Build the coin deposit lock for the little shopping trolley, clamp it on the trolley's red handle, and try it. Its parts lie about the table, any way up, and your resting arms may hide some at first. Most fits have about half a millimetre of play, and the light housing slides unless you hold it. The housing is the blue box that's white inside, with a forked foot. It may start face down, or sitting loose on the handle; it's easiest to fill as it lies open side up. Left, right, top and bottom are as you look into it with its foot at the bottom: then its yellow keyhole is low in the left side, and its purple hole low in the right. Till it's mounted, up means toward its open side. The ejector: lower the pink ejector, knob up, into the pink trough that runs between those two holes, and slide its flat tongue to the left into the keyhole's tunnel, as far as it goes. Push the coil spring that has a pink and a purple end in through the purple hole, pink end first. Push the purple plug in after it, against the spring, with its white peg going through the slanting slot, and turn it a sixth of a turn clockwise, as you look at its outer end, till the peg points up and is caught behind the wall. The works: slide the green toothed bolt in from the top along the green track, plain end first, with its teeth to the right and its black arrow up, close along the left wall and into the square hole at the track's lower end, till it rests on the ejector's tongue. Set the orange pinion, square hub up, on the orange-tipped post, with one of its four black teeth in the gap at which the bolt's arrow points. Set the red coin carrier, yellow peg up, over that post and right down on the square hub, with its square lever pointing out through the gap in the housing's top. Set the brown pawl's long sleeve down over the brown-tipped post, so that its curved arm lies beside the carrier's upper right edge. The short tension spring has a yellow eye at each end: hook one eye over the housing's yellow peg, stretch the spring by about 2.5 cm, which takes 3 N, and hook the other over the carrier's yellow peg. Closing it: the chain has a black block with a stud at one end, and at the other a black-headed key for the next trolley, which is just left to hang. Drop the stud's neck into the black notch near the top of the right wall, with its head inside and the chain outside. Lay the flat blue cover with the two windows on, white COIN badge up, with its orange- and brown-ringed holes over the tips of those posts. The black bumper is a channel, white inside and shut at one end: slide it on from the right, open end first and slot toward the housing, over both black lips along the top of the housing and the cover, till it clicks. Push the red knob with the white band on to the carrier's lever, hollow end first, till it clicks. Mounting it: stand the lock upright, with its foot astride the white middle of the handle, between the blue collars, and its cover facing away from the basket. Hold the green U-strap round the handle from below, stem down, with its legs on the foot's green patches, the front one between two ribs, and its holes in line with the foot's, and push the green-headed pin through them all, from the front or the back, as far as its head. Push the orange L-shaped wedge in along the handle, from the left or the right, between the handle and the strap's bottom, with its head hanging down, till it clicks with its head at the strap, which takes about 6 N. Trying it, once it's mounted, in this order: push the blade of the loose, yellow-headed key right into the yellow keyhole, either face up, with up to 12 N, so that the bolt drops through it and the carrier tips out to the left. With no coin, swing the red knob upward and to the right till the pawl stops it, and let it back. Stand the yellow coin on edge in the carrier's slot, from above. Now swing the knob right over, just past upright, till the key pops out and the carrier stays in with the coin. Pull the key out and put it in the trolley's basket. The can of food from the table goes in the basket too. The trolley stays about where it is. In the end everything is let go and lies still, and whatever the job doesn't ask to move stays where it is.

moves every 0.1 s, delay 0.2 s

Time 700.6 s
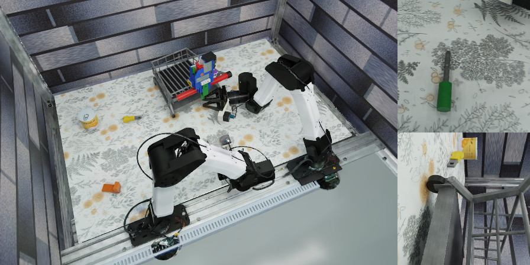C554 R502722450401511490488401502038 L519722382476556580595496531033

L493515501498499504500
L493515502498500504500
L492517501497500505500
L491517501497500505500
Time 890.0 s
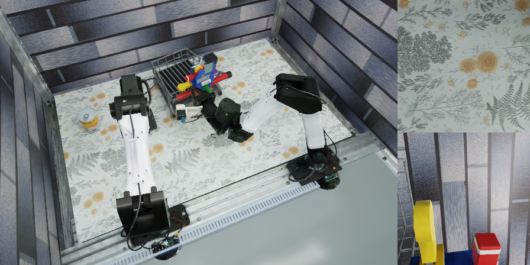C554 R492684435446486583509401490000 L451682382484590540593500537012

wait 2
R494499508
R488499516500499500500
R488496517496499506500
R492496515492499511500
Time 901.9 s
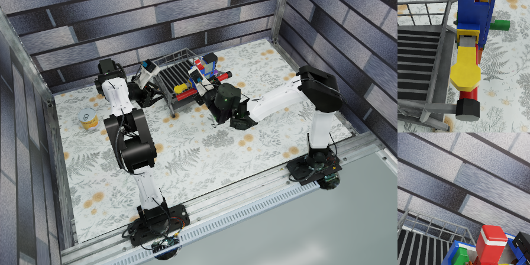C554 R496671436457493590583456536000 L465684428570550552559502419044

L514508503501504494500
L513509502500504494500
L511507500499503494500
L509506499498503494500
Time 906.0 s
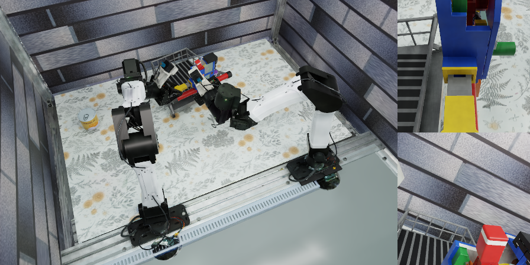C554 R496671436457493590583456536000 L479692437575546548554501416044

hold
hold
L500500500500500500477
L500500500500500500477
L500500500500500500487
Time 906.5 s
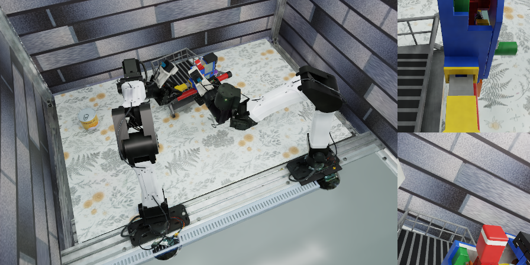C554 R496671436457493590583456536000 L479692437574546548554501416034

L500500500500500500493
L500500500500500500493
L500500500500500500493
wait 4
L498494497502500500490
L497489495503501499490
L493489491503501499490
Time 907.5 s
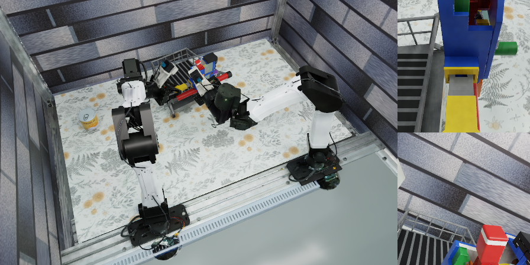C554 R496671436457493590583456536000 L479692437574546548554501416029

L491490487503502499490
L488489485503502499490
L487489484503502499490
L491489486503502499490
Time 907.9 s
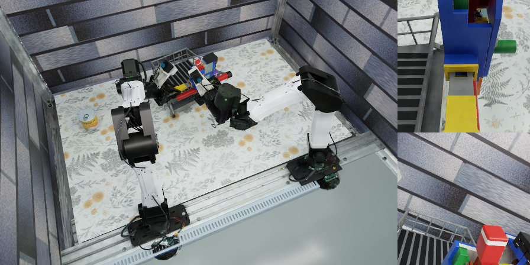C554 R496671436457493590583456536000 L477692436575546548554501416029

L495490488502502499490
L498491491501501499490
L497493492
L496495494501500499490
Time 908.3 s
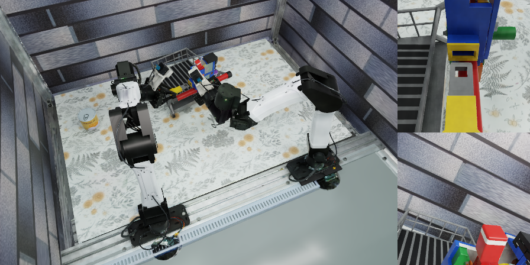C554 R496671436457493590583456536000 L475693434574547548554501416029

L496495494
L497495494
L498494495
L498494495
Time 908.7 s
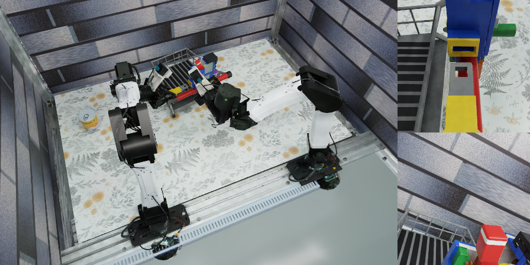C554 R496671436457493590583456536000 L474693434574547548554501416029

L499494495
L499494495
L500494495
L501493496
L502493497
L501493498
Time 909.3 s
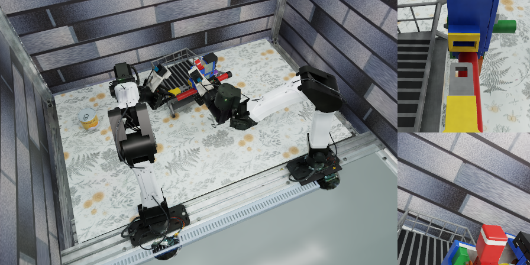C554 R496671436457493590583456536000 L473693433574547548554500416029

L501496499
hold
hold
hold
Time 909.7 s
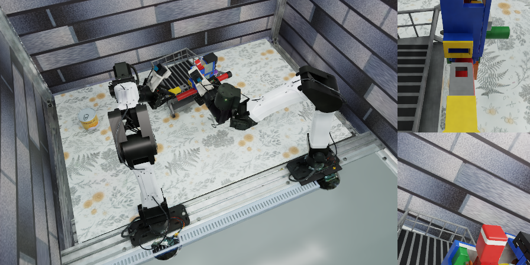C554 R496671436457493590583456536000 L474692433575545548554501416029

hold
R507501489499499500540 L487501509499499502490
R513502479498499500540 L474500517498497504490
R518503473498499500540 L467500524498497505490
R530500478495499501521 L475506534498496506490
R540497488492500502514 L487513538496495507490
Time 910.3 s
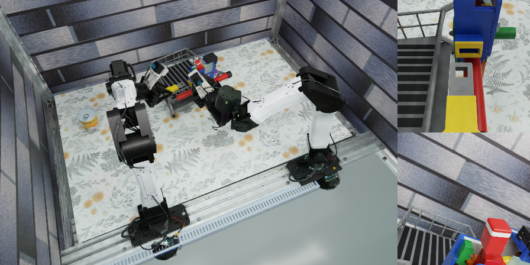C554 R497673431455494589581455538046 L468689437573546551555504417029

R546497495489500501500 L494514543496494508490
R546501496488500501500 L502512548496493507490
R544510494488500498500 L507510551498492507490
R543518493488500496500 L509510552499491506490
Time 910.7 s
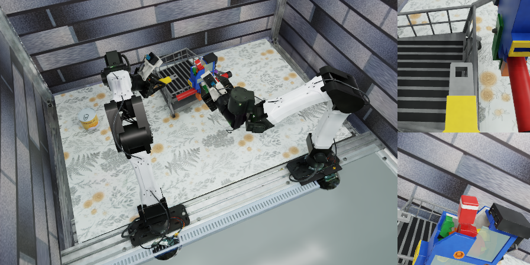C554 R509668429454499589582461542059 L465689447569550553558506419029

R544522493488500495500 L512510552499490505490
R546522494488501495500 L514510553500490505490
R547522495488502495500 L516509553501489504490
R548523495489502495500 L519508552502490504490
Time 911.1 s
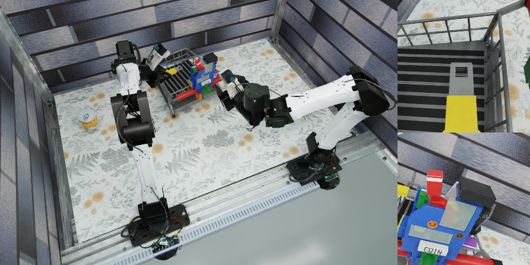C554 R522669427454509588582465546059 L470690460564553555561507421029

R549526495489503494500 L521508550502490503490
R550527495489503494500 L522507550502490503490
R550527496490504494500 L524511545501490503490
R552528496490504494500 L525515541501491502490
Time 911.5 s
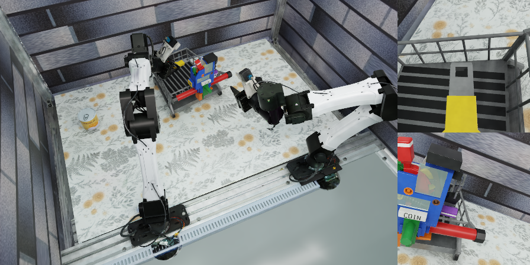C554 R535672425455518587582470549059 L478691472561553559565510425029

R551528496491505493500 L523519536500491502490
R551528497491505493500 L514527529499492502490
R552528498492506493500 L505533522498493503490
R552527499493506493500 L499536517498494503490
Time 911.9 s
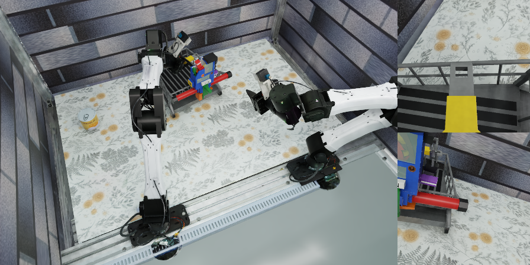C554 R548675424457527586583474549059 L487694480558554560568509427029

R552528498493506493500 L498539515497495503490
R550527499494507493500 L497542513496496503490
R545525499495507493500 L498543512496496502490
R540522500497506494500 L498539510497496502490
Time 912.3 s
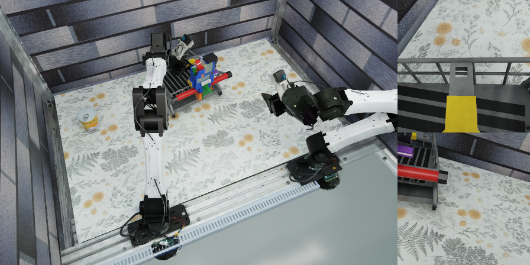C554 R562679423461534585585478548059 L487701482556557560569508428029

R531516502499505495500 L498530510498497502490
R522511503501505496500 L498527510499497503490
R514508503502504496500 L499527511500497503490
R510507503502503497500 L498527511500497503490
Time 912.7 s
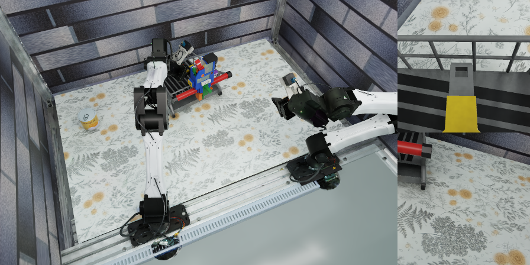C554 R570683422464539585586477547059 L487707481556559558569505428029

R509505503502502497500 L499528510500497502490
R508505502502502497500 L499527509499497502490
R507503502502502498500 L499527509499497502490
R505501502 L499526509500497502490
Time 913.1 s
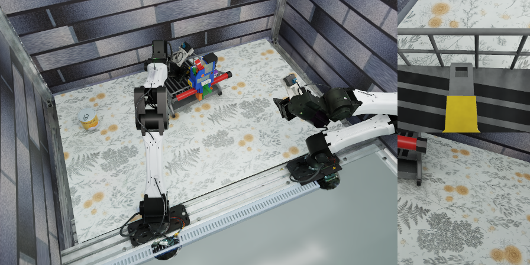C554 R571684423466540585586476546059 L487710482556559558569505428029

R503501501 L499527509500497502490
L499528508500497502490
L499523509500497502490
L499520509500497503490
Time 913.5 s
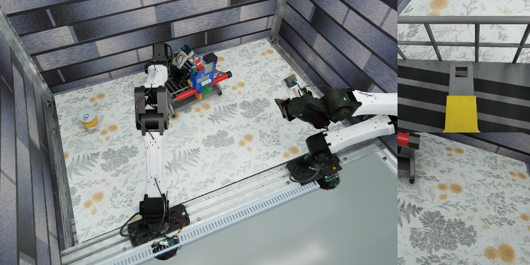C554 R573685423468539586586474544059 L487713482556559558569505428029

L499518509500497502490
L499518509500497502490
L499517509500497502490
L499518509500497502490
L500515507500498502490
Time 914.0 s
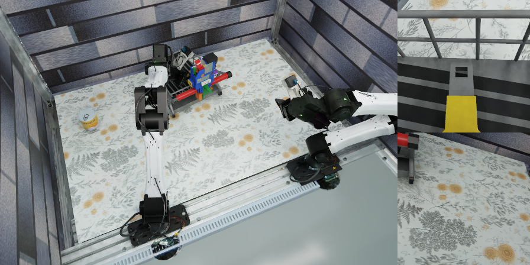C554 R573685423468539586586474544059 L487714482556559558570505428029

L501508505
L502499503
L501494503
L500495502
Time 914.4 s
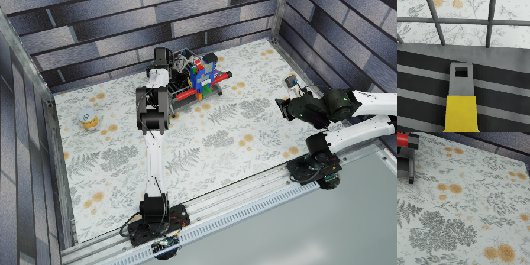C554 R573685423468539586586474544059 L487719483553561558571505430029

L500496501
L500496501
L500496501
L500496501
L500497500
hold
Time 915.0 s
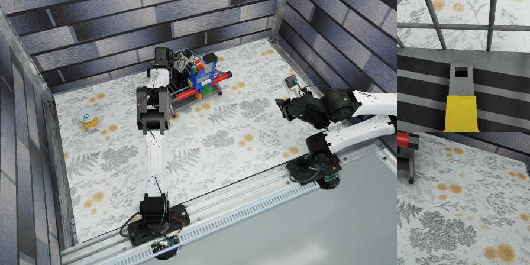C554 R573685423468539586586474544059 L487718484553560559571506430029

hold
hold
L500499499500500500519
L500499499500500500519
L500499499499500500514
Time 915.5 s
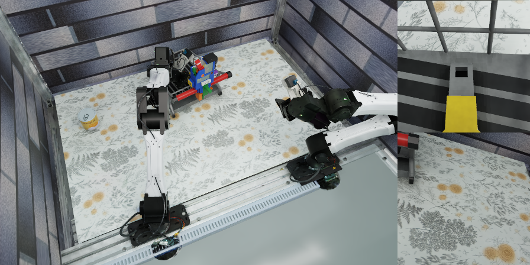C554 R573685423468539586586474544059 L487718484553560559571506430033

hold
hold
hold
hold
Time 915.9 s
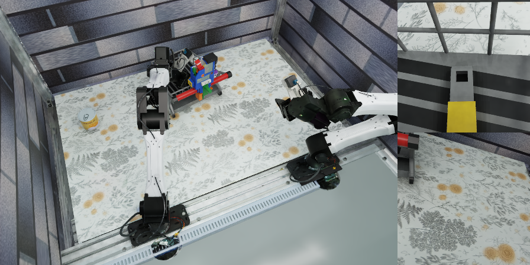C554 R573685423468539586586474544059 L487718484553560559571507430047

hold
hold
hold
hold
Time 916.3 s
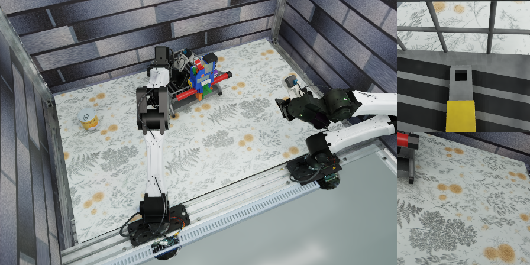C554 R573685423468539586586474544059 L487718484553561559571506430047

hold
L497483498
L495465495
L491443490
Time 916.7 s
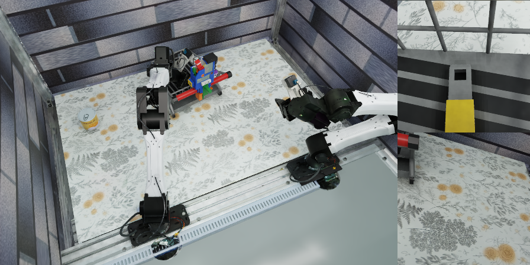C554 R572685423468538586586474544059 L487718484553561558571505430047

L488427484
L475423479502497500500
L463427475501493500500
L455454474499489500500
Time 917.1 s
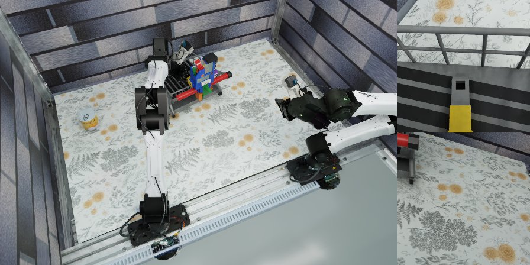C554 R572685423468538586586474544059 L485702482553561559572506430047

L454478476498487500500
L454498478496486500500
L468505486497489500500
L466502490500489500500
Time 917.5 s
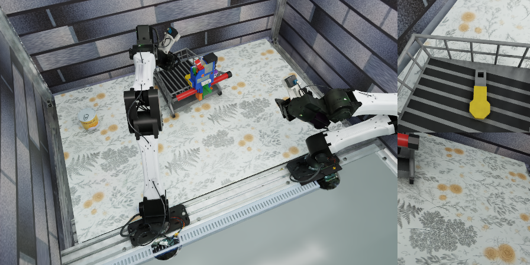C554 R572685423468538586586474544059 L471690474546562564579505439047

L464497488502487500500
L457494484503485501500
L464488490504488501500
L464488490505488502500
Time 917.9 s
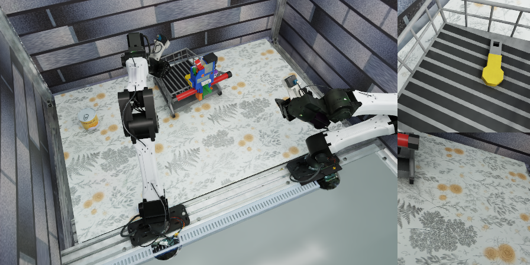C554 R572685423468538586586474544059 L462695469539565565585501448047

L464493488504487502500
L459499481502485501500
L466496487503488501500
L464494487504487502500
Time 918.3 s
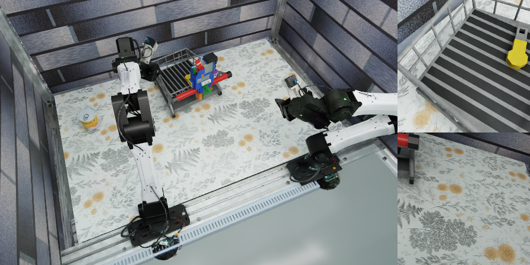C554 R572685423468538586586474544059 L451695465531565570591501459047

L465496485504487502500
L460499480503485501500
L466496485503488501500
L465496485503488502500
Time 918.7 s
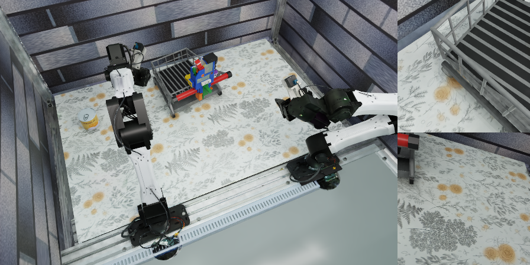C554 R572685423468538586586474544059 L442697459522565572595501470047

L466498483503487502500
L463502476503486501500
L469500482503488502500
L468498482504488502500
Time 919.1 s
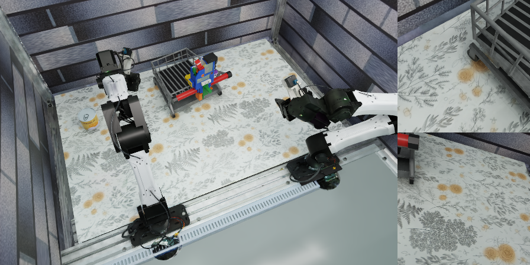C554 R572685423468538586586474544059 L432699454514566574598500482047

L468499481504487502500
L463503475503485502500
L469500481503488502500
L468500480503487502500
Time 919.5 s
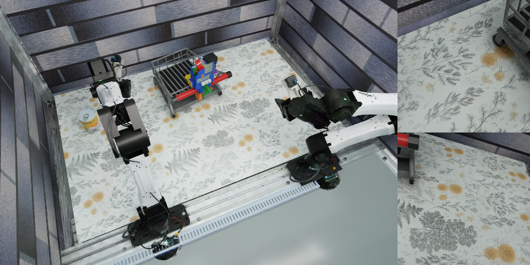C554 R572685423468538586586474544059 L423701447505566575600500494047

L469501478503487502500
L466505472503485502500
L470501478503488502500
L471502479503488503500
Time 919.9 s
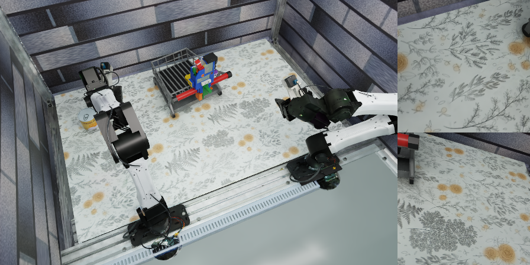C554 R572685423468538586586474544059 L414704440496566575600500506047

L471503478504487503500
L467507471503485502500
L473503477503487502500
L473503477503487503500
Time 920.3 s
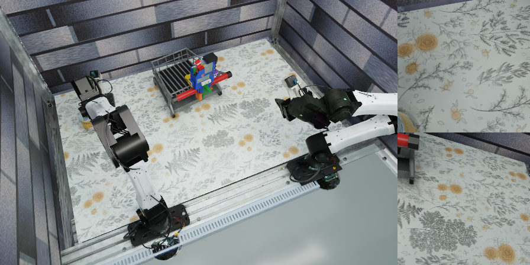C554 R572685423468538586586474544059 L406708433487566574598499518047

L475504477504488503500
L474507474503487503500
L473506476503488503500
L478506486503490504500
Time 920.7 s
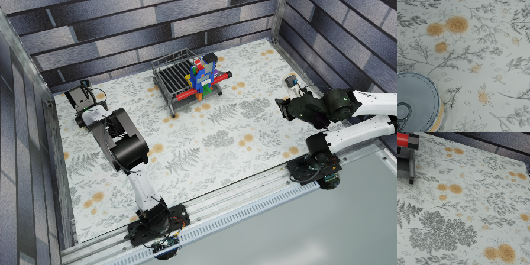C554 R572685423468538586586474544059 L399711425479566572596499529047

L483505495503493504500
L486507499503495503500
L487510499502495502500
L488515498501495501500
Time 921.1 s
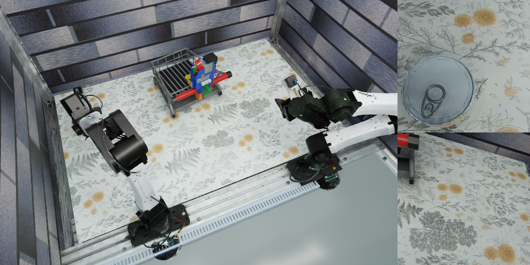C554 R572685423468538586586474544059 L394712423473564572593500536047

L489518497500496501500
L490518497499496501500
L490518496499496500500
L491516496499496500500
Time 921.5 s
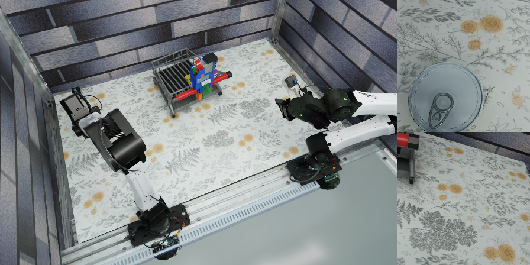C554 R572685423468539586586474544059 L392714424471563572593500537047

L492513496500496500500
L493510496500497501500
L494509496
L495509495
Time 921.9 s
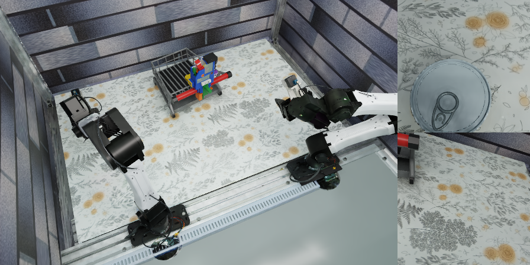C554 R572685423468539586586474544059 L391716424470563571592500539047

L495510495
L495510494
L496510495
L498506497
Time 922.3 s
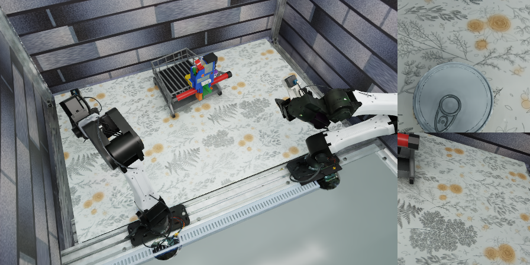C554 R572685423468539586586474544059 L390716424469563571592500540047

L499502499
hold
hold
hold
